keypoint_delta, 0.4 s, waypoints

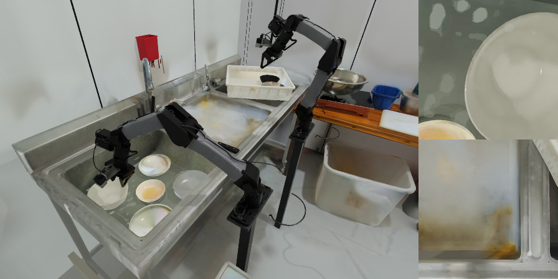R 309 327 1252, -39 87 29, 56 -2 83, 92. L -379 662 690, -28 96 -5, -87 -23 45, 52. Camera 707, 0 55 84, 100 0 0

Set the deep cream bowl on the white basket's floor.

L501519492510504487504496493
